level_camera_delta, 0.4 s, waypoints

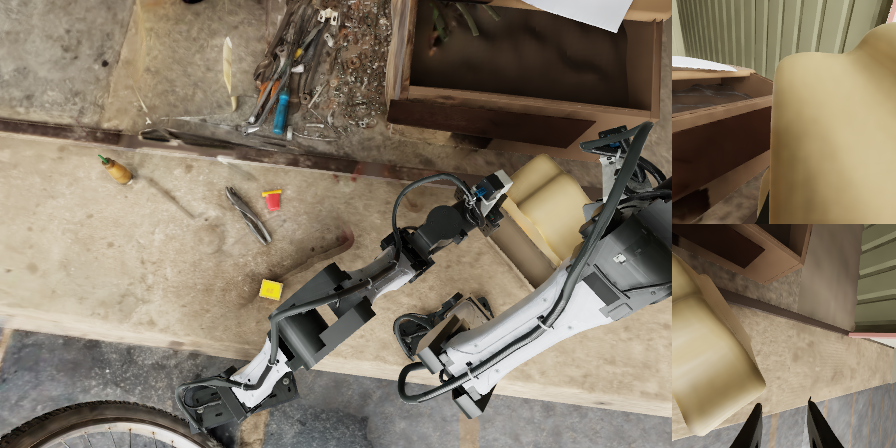R 406 575 190, 56 70 43, 77 -63 2, 30. L 321 763 297, 85 -8 53, 52 -9 -85, 4. Camera 972, 0 96 28, 100 0 0

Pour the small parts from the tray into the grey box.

R500500500500500500499 L466505480516500478496
